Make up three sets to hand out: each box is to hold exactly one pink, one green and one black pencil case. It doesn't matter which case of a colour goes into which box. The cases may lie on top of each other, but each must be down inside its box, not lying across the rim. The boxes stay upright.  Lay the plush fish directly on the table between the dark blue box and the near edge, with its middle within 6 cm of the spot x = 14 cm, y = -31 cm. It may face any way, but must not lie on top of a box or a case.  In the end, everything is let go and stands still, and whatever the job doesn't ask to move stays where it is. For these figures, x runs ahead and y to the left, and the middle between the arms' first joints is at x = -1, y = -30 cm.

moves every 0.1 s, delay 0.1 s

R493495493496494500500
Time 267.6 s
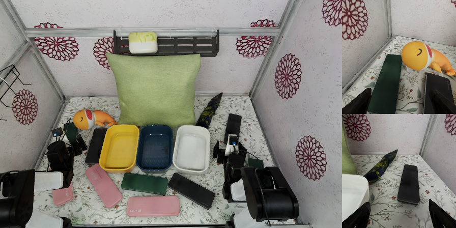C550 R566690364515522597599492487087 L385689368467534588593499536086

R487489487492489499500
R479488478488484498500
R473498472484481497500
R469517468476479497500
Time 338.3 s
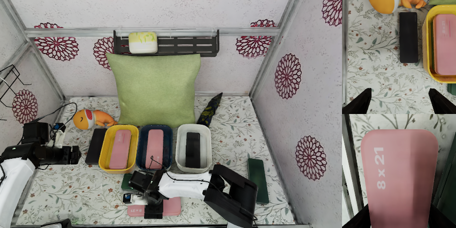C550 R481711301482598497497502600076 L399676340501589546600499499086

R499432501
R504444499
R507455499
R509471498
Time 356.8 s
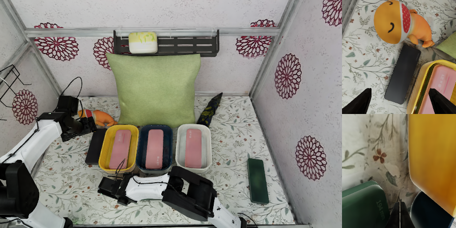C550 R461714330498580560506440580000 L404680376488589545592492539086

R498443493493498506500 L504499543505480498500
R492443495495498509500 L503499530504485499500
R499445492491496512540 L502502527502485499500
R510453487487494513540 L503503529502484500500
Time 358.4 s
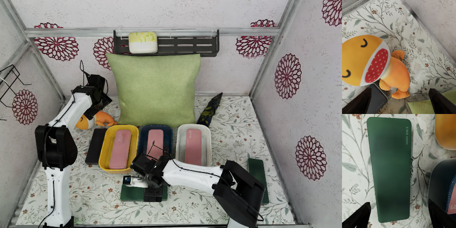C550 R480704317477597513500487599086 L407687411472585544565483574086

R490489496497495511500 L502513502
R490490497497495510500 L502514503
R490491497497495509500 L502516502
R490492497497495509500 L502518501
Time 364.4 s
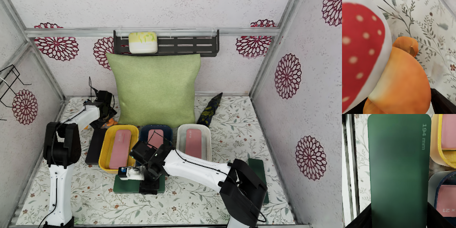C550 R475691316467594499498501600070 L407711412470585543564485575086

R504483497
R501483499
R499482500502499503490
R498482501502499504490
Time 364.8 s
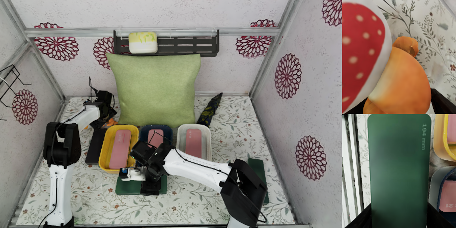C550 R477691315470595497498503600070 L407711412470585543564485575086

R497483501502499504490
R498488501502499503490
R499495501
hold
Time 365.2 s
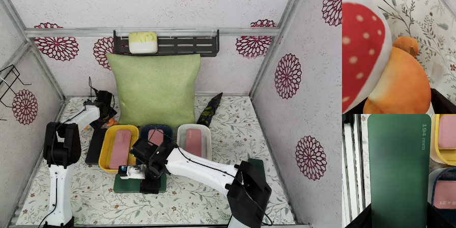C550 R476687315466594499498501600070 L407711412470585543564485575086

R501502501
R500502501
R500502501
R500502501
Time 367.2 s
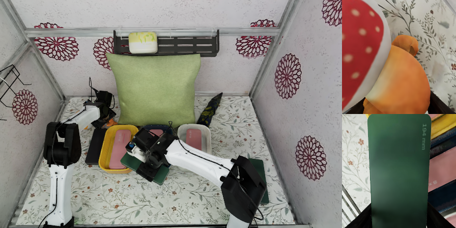C550 R478686332472595516553502585070 L408711412471586542564485575069

R503503532501532499490 L490456493
R505503531501532498490 L490445495
R507503530501532498490 L491434499504500500490
R508504530501532497490 L493427505507500500490
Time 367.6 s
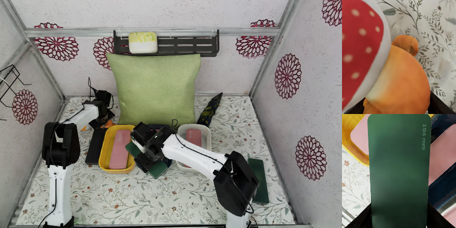C550 R477686340476594523573502569070 L407709408470588537564490576069

R509505529500532497490 L494424506508500501490
R510505529500532497490 L495429505508500501490
R511505528500532497490 L495436503507500501490
R511505525500529496490 L495448501507500501490
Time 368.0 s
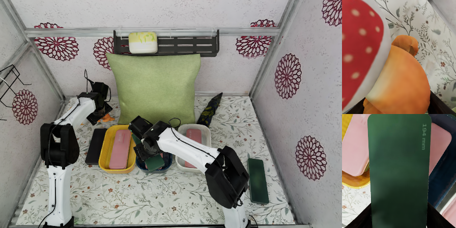C550 R478686349483594528589502546070 L406698409471588537564489576069

R511505521501526496490 L495456502507500501490
R511506517501522496490 L495462502507500501490
R511506514500520496490 L495462504508501501490
R510505514501517496490 L495461506509501501490
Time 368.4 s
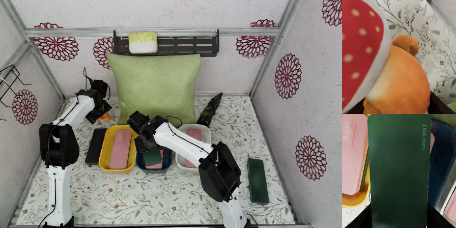C550 R479686356490595531597503523070 L406696408470589535564491576069

R509505513501516496490 L495461507510500501490
R510506512501515495490 L496463507509500500490
R509506512501514495490 L496471506508500500490
R510506512501514495490 L497483505505500501490
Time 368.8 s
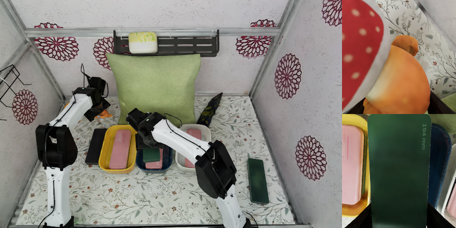C550 R479686359494595531599503511070 L406687409471586542564486575069

R511506512501513495490 L498498502
R510506509501511495490 L499506501
R509506506501508495490 L500508501
R508506504501505495490 L499507501
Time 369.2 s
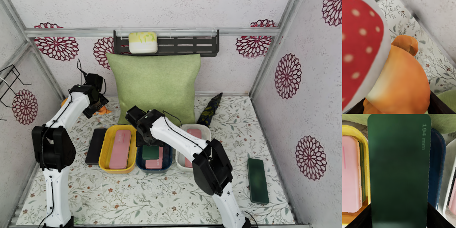C550 R480686361496595531600503504070 L405684410471585544565484575069

R508506503501504495490 L500507500
R507506504501503495490 L500508500
R506505503501503496490 L500508500
R504503502501502497490 L501508500
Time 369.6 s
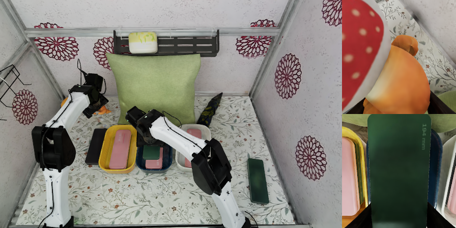C550 R481687362500595532600500500070 L405684410470585544564484575069

R503500501 L501508499
L501508499
L501507499
L501505499
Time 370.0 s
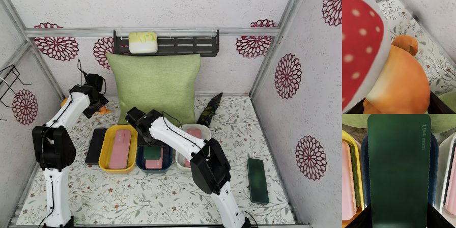C550 R482687362502595532600498499070 L405685410470585543564485575069

L501503499
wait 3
R499505498
R500510497501499502490
R500520497
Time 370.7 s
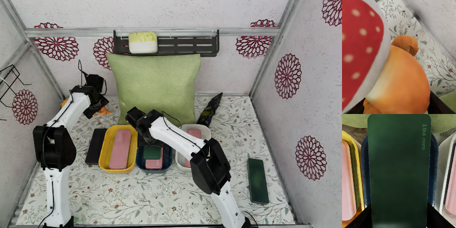C550 R482689362502595532600498499070 L405686410470585543564485575068

R500526497
R496522500503499503490
R493521503504499504490
R493518503504499504490
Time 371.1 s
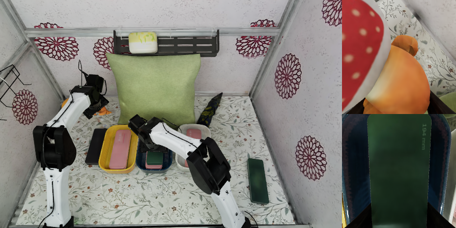C550 R484699360504595530600496499070 L405686410470585543564485575068

R493516503504499504490
R494514502503499503490
R495513501502499502490
R497510499
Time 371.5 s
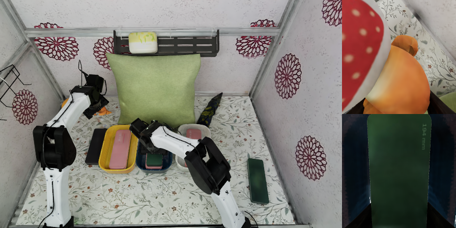C550 R483703362501594533600499499070 L405686410470585543564485575068

R498509497
R500508496499499500517 L508498490500502499490
R500506496499499500517 L515497481500503499490
R500505496499499500516 L522491472501505499490
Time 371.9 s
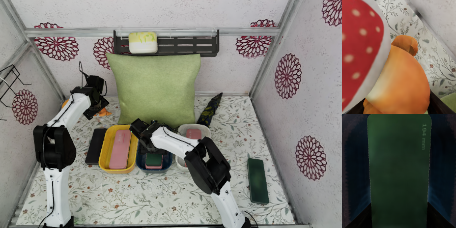C550 R482703362501594534600500499085 L405692406470587538565490575068

R500503495 L531473474506507499490
R499497495 L534461477510507498490
R500491495 L533461478511507497490
R500477495 L529469477509506497490
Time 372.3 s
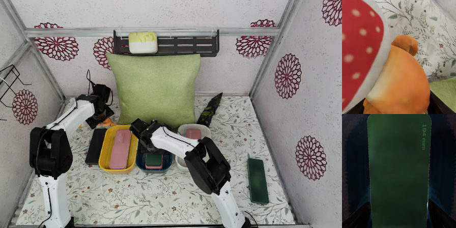C550 R483703362501594534600499499086 L415689395473588540571491570068

R500463496 L528476475507505498490
R512462492500500501500 L528479474506505498490
R526467487 L529478473506505498490
R539475483 L529477473507505498490
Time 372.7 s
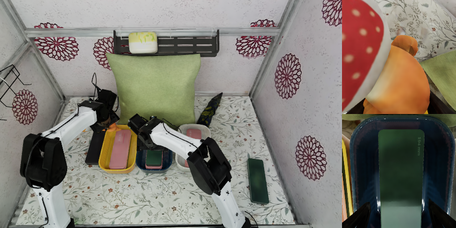C550 R483695362500594535600500499086 L424688385476588541576490564068

R545481483499501500500 L528476473507505497490
R545488484 L527477472507504497490
R541491485 L526478472506504498490
R538492485500498502500 L526480471506504498490
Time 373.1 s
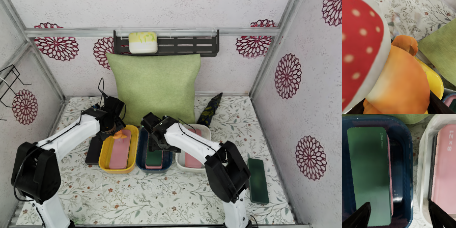C550 R500691357504594533600497495086 L434685375480587545581489558068

R536491487500498503500 L526481470505504498490
R535491487501498503500 L525483469504504498490
R535492487501498503500 L525484469504504498490
R536494486500498503500 L524487467503504498490
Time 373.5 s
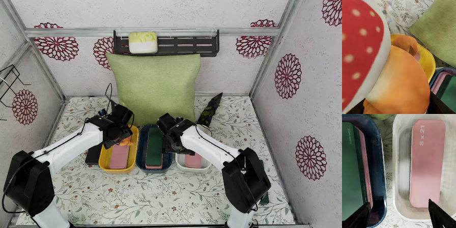C550 R512689354505594533600497493086 L442683366484587547584487552068

R536494486500497503500 L523489466503504499490
R535495486500497503500 L523491466503504499490
R535496485500497503500 L523491466503503499490
R534497485500497503500 L522493466502503499490
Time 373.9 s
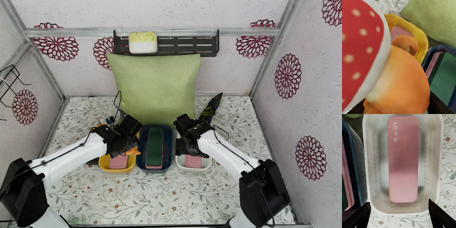C550 R527687350506594532599497490086 L453683354488586549589487545068

R535499485500497503500 L521494467502503498490
R534501485501496503500 L520496467502503498490
R534502485501496503500 L520496467502503498490
R533504486501495503500 L521497467503503498490
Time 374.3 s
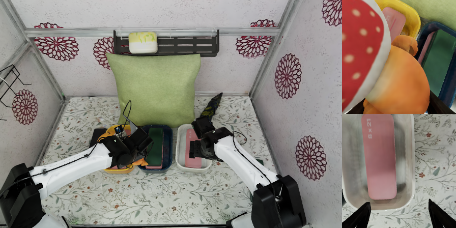C550 R541687346506595532599498487086 L463684343492586550591486538068

R532504487501495502500 L521497468503503499490
R532507487501495502500 L521498468502503499490
R531508488501495503500 L521497469502502498490
R531509488501494503500 L520500469502502499490
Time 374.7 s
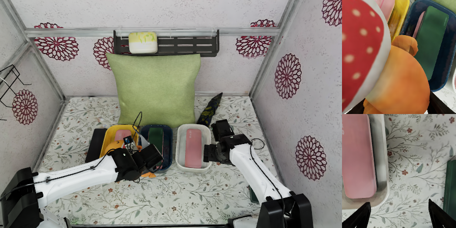C550 R553688343507595532599498485086 L471686334496586551594485532068

R530509489502494503500 L520502468501502500490
R529509489502493503500 L520505468501503501490
R529510490503493502500 L520506469501503501490
R529510491503493502500 L521505470501503501490
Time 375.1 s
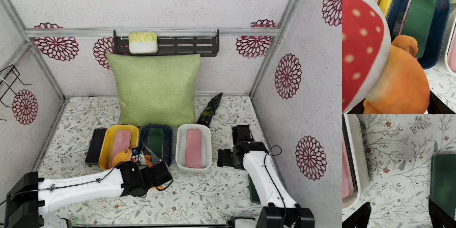C550 R569692338508595530598498482086 L480688321501586551596485524068

R529510491503493502500 L522504471501503500490
R529509492503493502500 L522504474501502500490
R528509493504493502500 L521504477502502499490
R525511494504492502500 L517504482502501499490
